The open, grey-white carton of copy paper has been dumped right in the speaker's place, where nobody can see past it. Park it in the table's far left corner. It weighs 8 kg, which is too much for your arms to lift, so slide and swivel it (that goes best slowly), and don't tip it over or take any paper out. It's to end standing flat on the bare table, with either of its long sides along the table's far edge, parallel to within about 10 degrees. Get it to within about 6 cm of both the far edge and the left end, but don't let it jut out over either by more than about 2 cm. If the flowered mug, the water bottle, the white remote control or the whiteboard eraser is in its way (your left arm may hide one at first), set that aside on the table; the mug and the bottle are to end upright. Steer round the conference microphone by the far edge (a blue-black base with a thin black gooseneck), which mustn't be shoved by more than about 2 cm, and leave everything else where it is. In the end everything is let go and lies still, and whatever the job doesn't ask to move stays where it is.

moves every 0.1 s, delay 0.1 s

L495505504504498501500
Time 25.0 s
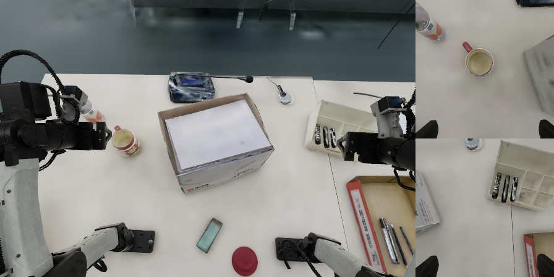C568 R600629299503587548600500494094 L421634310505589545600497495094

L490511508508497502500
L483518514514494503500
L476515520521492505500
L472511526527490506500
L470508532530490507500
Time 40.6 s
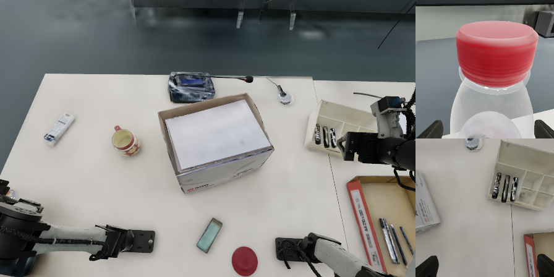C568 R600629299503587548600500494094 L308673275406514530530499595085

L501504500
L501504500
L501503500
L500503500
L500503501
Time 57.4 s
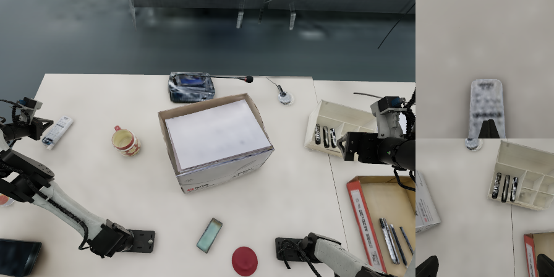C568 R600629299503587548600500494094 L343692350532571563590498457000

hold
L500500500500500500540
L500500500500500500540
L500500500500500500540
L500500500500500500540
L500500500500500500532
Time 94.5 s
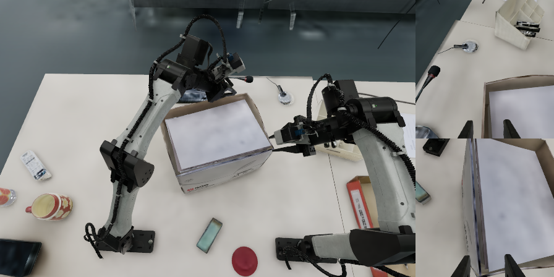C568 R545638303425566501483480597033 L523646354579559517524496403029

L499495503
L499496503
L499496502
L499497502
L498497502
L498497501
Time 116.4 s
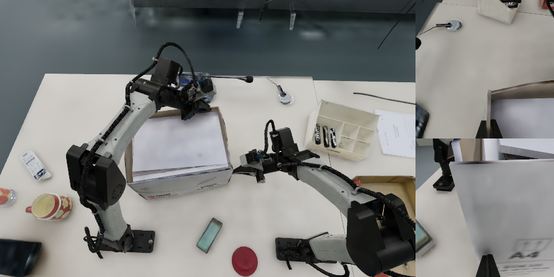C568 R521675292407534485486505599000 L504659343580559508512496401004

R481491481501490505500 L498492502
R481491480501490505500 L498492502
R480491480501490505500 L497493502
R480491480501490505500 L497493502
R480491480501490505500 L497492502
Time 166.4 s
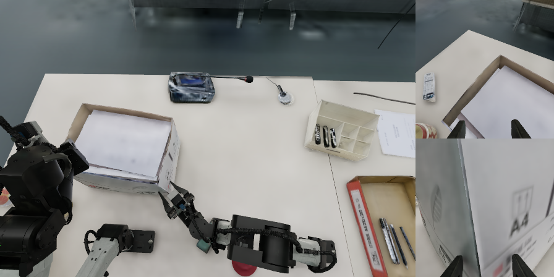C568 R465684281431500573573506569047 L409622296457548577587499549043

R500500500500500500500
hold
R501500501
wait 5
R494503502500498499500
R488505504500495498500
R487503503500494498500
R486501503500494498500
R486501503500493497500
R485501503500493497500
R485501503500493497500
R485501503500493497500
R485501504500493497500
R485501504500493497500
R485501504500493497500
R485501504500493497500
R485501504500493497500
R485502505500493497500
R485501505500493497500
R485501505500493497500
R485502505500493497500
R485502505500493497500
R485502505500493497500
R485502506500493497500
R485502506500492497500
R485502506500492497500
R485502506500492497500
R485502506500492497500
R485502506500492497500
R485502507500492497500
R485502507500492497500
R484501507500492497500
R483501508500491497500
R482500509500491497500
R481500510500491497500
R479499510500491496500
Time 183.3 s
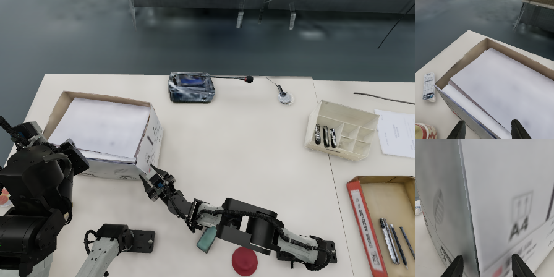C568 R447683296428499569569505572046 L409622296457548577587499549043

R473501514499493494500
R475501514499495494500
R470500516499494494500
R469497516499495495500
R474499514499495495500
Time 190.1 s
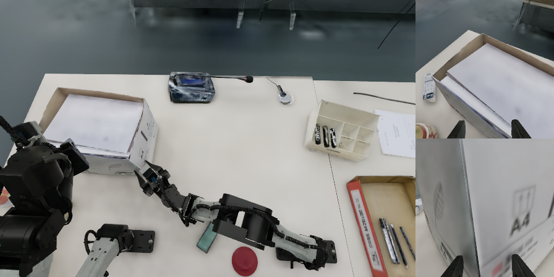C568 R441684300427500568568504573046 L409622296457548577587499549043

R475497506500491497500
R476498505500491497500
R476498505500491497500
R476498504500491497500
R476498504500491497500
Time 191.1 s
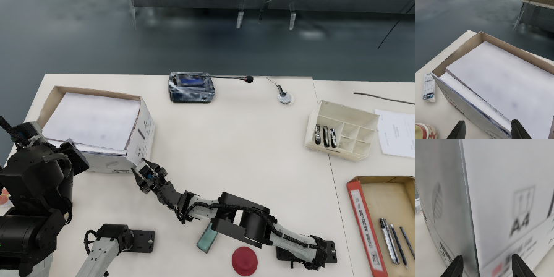C568 R439684302427501568568504573047 L409622296457548577587499549043

R476498504500491497500
R477499504499491497500
R477499504499491497500
R476499505499491497500
R476498506499492497500
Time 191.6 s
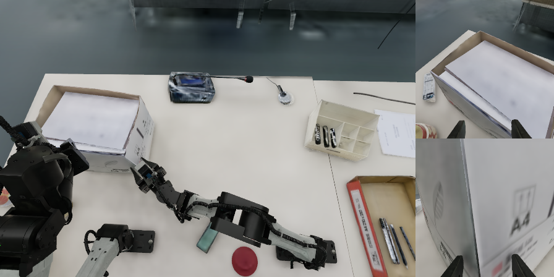C568 R438684303427501568568504573046 L409622296457548577587499549043

R476498505499491497500
R475498506499492497500
R476498505500491496500
R478498503500491497500
R478498503500491497500
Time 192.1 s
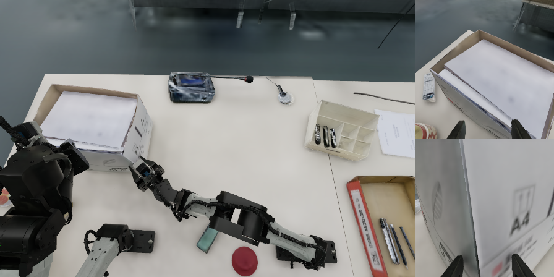C568 R436684304427501568568504573046 L409622296457548577587499549043

R478499503500491497500
R477498503500491497500
R478498503500491497500
R478499503500491497500
R478499503500491496500
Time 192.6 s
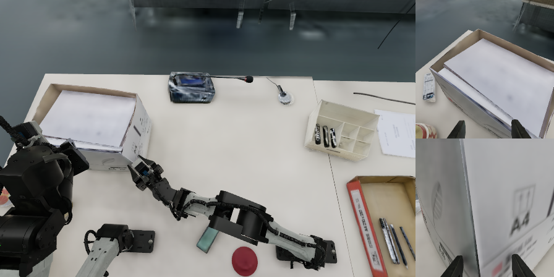C568 R435684305427501568568504573047 L409622296457548577587499549043

R478499503500491497500
R478499503499490496500
R478499503499491497500
R478499503499490497500
R478500503499490497500
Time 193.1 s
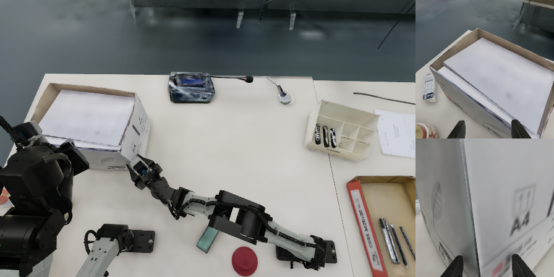C568 R434684306427501568568504573047 L409622296457548577587499549043

R478499503499490497500
R478499503499490497500
R478500503499490497500
R478500503500490497500
R479500503500490496500
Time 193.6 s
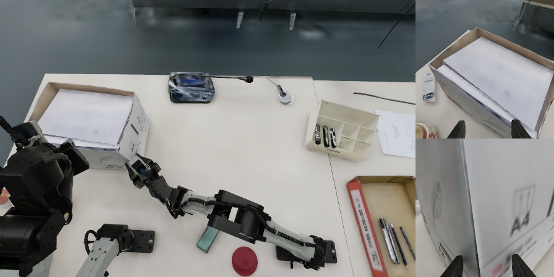C568 R432684307427501568568504573047 L409622296457548577587499549043

R480500502500490496500
R481500501499491496500
R482500501499490496500
R482500501499490496500
R500500500500500500500
hold
R500501500
R500500500
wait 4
R495503498500497499500
R491507496500495498500
R490504495500494498500
R489502493500493498500
R488502494500492497500
R488502494500492497500
R488502495500492497500
R488502495500492497500
R488502495500492497500
R488502495500492497500
R488502495500492497500
R488502496500492497500
R488502496500492497500
R488502496500492497500
R488502496500492497500
R488502497500492497500
R489502497500492497500
R489502497500492497500
R489502497500492497500
R489502497500491497500
R489503497500491497500
R489503498500491497500
R489503498500491497500
R489503498500491497500
R489503498500491497500
R489503498500491497500
R489502499500491497500
R489502499500490497500
R488501499500490497500
R488501499500490497500
R487500499500489496500
R485500500500489496500
R484500500500489496500
R483500501500489496500
R482499501500489496500
R481500502500489496500
R480500502500489496500
R479500503500489496500
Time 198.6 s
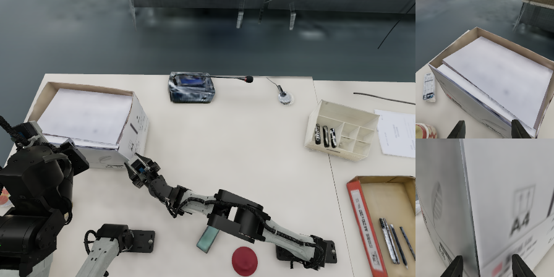C568 R432684307427501568568504573047 L409622296457548577587499549043

R479500504500489496500
R479500503500489497500
R479500503500489497500
R479500502500490497500
R479500502500490497500
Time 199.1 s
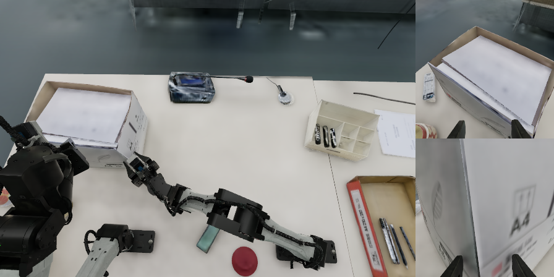C568 R431684308426501568568503574047 L409622296457548577587499549043

R479500502499490497500
R479501502499490497500
R480501502499490497500
R480501502499490497500
R480501502499490496500
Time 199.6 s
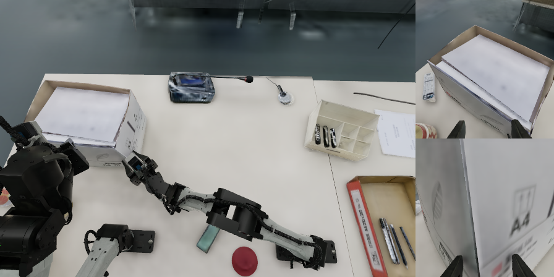C568 R429684309426501567567503574047 L409622296457548577587499549043

R480501502499490496500
R480501502499490497500
R481501501500490497500
R481501501500490497500
R481502501500490497500
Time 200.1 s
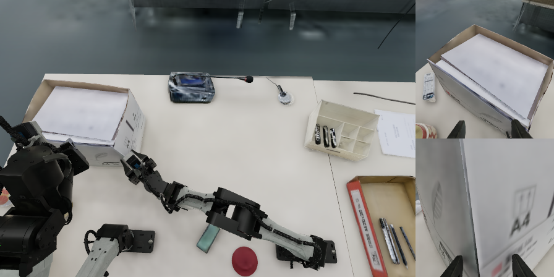C568 R428684310426501567567503574047 L409622296457548577587499549043

R481502501500490497500
R481502501499490497500
R481502501499490497500
R481502501499490497500
R481502501499490496500
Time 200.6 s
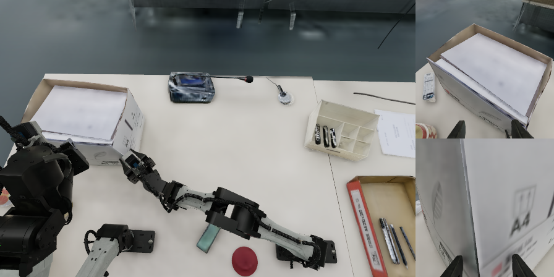C568 R427684311426501567567503574047 L409622296457548577587499549043

R481502501499490496500
R481503501499490496500
R481503501499490497500
R481503501499490497500
R482503501499490497500
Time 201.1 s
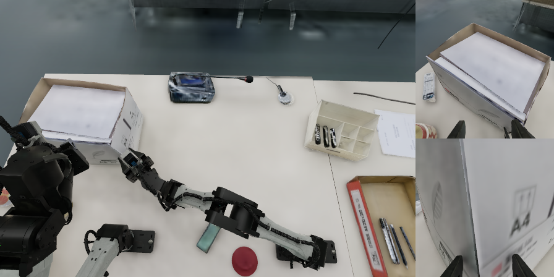C568 R425684312426502567567503574047 L409622296457548577587499549043

R482503500499490497500
R483503500499490496500
R483504500499490496500
R482504500499490496500
R482504500499490497500
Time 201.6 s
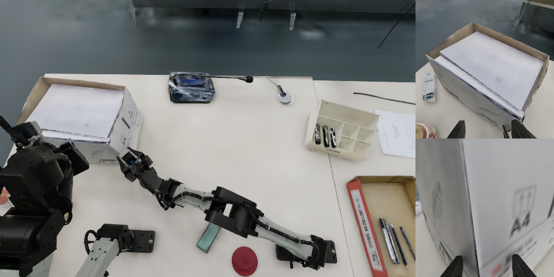C568 R424684313426502567567503574047 L409622296457548577587499549043

R482504500499490497500
R483504500499490496500
R483504500499490496500
R482505500499491496500
R482505500499491496500
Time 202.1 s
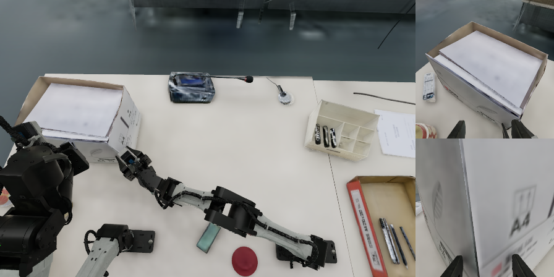C568 R423684313425501567567503575047 L409622296457548577587499549043

R482504501499491496500
R482505501499490496500
R481502502499492496500
R476495504499491496500
R475486506500493499500
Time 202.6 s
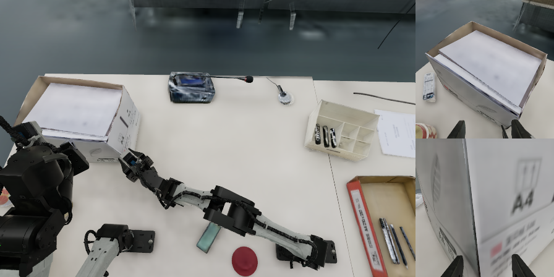C568 R423689313424504565565502576046 L409622296457548577587499549043

R500500500500500500500
R500500500500500500500
R507499495
R505494495
R502490495
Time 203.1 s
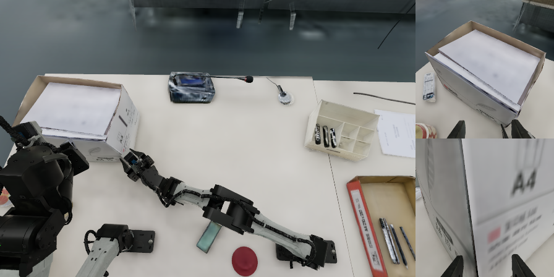C568 R423695314423507564564501577046 L409622296457548577587499549043

R499480496501501503500
R498477497501501503500
R498478497501501503500
R498479497
R498481497
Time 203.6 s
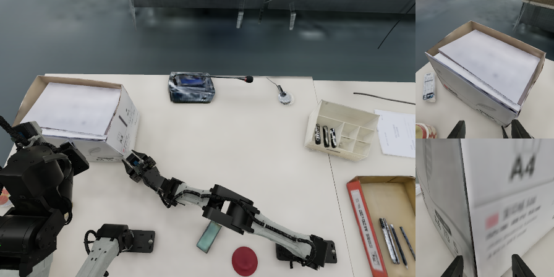C568 R424695314423507564564501577046 L409622296457548577587499549043

R499485498
R500493499
hold
R500506499
R500506499
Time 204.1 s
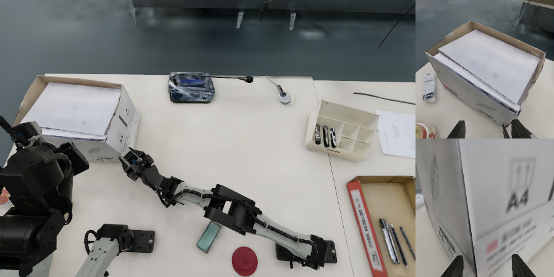C568 R424689314423504564564503577046 L409622296457548577587499549043

R500505499
R500505499
R500505499
R500505499
R500505499
R500505499
R500505500
R509500493
R518495485
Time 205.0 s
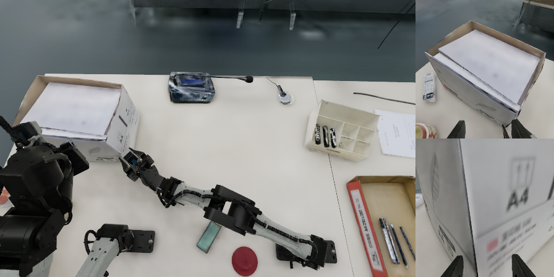C568 R424690314424505564564502576046 L409622296457548577587499549043

R528485480
R530462479502500505500
R529447482503500509500
R532444488503500510500 L502508502501500500500
R535450492502500508500 L505516505502499501500
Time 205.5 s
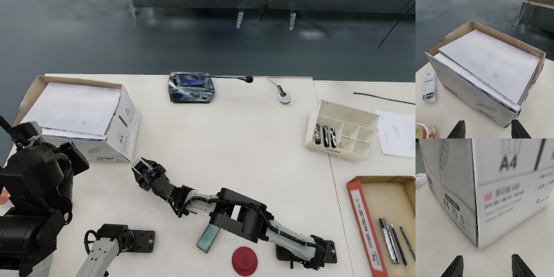C568 R436692305424514563564499577046 L409622296457548577587499549043

R538460494501500505500 L507524507503499502500
R539465496501500504500 L507528509505496503500
R538466496501500504500 L504528510507494503500
R539466498500500504500 L504528512509492504500
R540467500500500503500 L503528512510491504500
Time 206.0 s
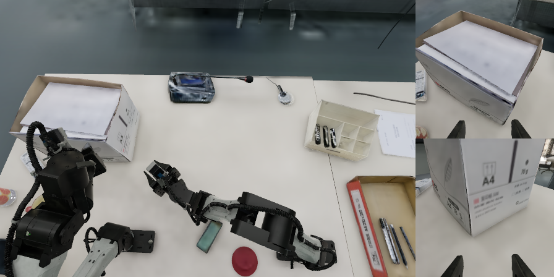C568 R452682299424515564564499577046 L415635299458547578589502546043

R540467500500499503500 L504526512512491504500
R540469499499499502500 L503527512512491503500
R539473497 L503526511512491503500
R539478495498497500500 L504525511512491503500
R539483495497497498500 L505525511512491503500
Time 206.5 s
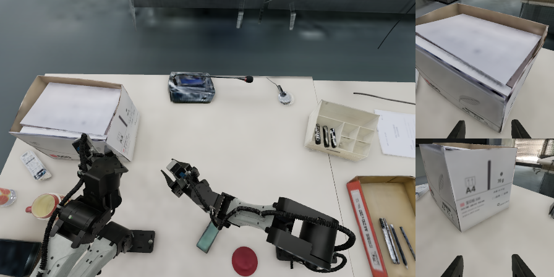C568 R470671297426515565566501575046 L419650303453539579587503549043

R539486494497497496500 L505527511512491503500
R539487494497497495500 L505530512511491503500
R539490493497497495500 L506530511511492503500
R540492493496497494500 L505527511511492503500
R540494493496496494500 L504525510512491503500
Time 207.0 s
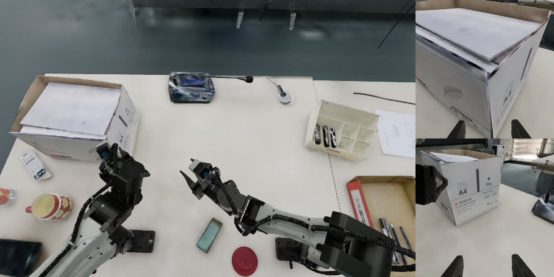C568 R486662294426517565566502575046 L423665307448530580584504554043

R539495492496496493500 L502524510512491502500
R539497492495496493500 L498521508512490502500
R539499490495496492500 L495517506512489501500
R537502490495496491500 L493511505512489501500
R534504491495496491500 L491512504512489502500
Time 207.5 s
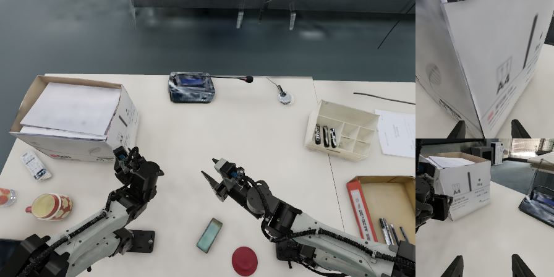C568 R503653292426519565567503575046 L425678311441523577580505560043

R529507491495495490500 L488515503511488503500
R519512493495495491500 L488511500508490503500
R509516494496495492500 L487507500508490502500
R501518495497495493500 L487505500509489502500
R500515496498496494500 L487510498505490503500
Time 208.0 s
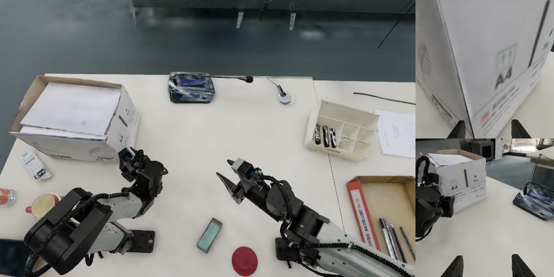C568 R513651290426523564566503575046 L424684313434515574575500566043

R500510498499497495500 L486506498503492503500
R499508499500497496500 L486498501503494502500
R499506499500498497500 L485498502502495502500
R499503500 L486501503499497503500
R499503500 L488502504
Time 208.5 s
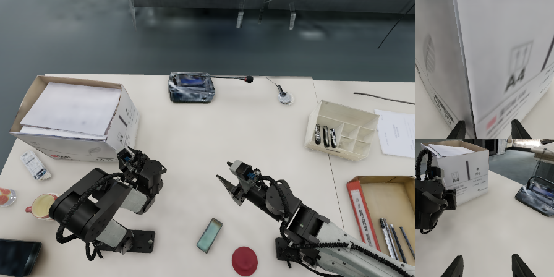C568 R513653289426527562564502577046 L420686314429511570570499571043

R499502501 L491503505
R500501501 L493503505
L493504506
L493504507
L492504507
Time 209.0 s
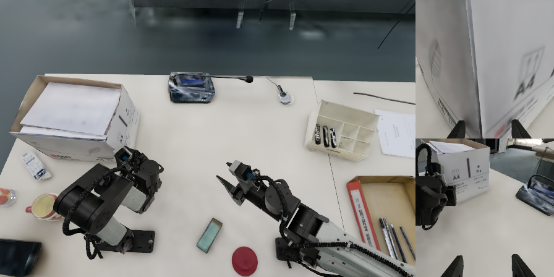C568 R513654289426528561564501577046 L419685314428510569569499573043

L492504507
L493504507
L493504507
L493504507
L493504507
L493504507
L493504507
L493504507
L491504504499498499500
L491503499499496499500
L491503498499495499500
L492503497499495499500
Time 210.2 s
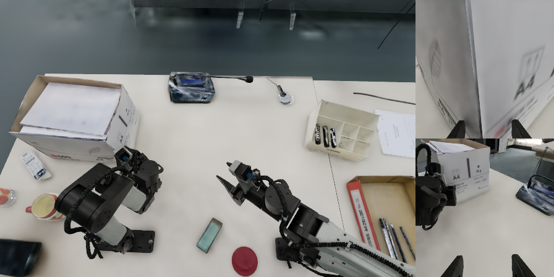C568 R513654289426528561564501577046 L418685314428509569569499572044

L490503498498495500500
L488503500498495500500
L486503501498495501500
L485503503498495501500
L485503503498495501500
L485503503498495501500
L485503503498495501500
L485503503498495501500
L485503504498494501500
L485503504498494501500
L485503504498494501500
L485503504498494501500
L485503504498494501500
L485503504498494501500
L485503505498494501500
L485503505498494501500
L485503505498494501500
L485503505498494501500
L485503505498494501500
L485503506498494501500
L485503506498494501500
L485503506498494501500
L485503506498494501500
L484503506498493501500
L483503507498493501500
L483503507498493501500
L483503507498492501500
L481503508498492501500
L480503509498492501500
L479503509498492500500
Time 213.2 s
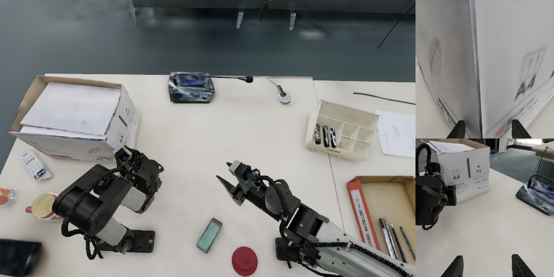C568 R513654289426528561564501577046 L418685314428510568569498573044

L479503509498492500500
L479503509498492500500
L478503509499492501500
L478503509499492501500
L478503509499492500500
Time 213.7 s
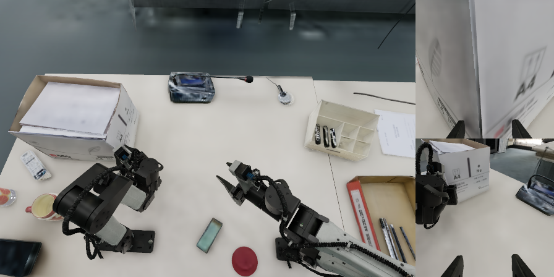C568 R513654289426528561564501577046 L418685315427510568568498573044

L477503509498492500500
L477503509498492500500
L477503509498492500500
L477503509498492500500
L477503509498492500500
